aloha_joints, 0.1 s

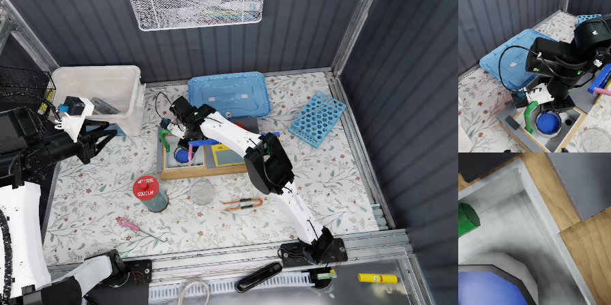R joints 41 137 121 -53 -6 -19, 405 71 59, 18 31 -93, 88 -48 0, 6. L joints 11 69 82 -57 52 37, 301 227 358, 59 -69 -43, -76 -65 -1, 30. Camera -91 -49 923, 46 -3 -89, -10 -99 -2
[0.184, 1.203, 1.436, -0.990, 0.902, 0.644, 0.32, 0.720, 2.392, 2.110, -0.931, -0.111, -0.332, 0.06]

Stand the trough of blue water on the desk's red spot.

[0.184, 1.203, 1.436, -0.990, 0.902, 0.644, 0.32, 0.721, 2.383, 2.184, -1.042, -0.111, -0.330, 0.00]
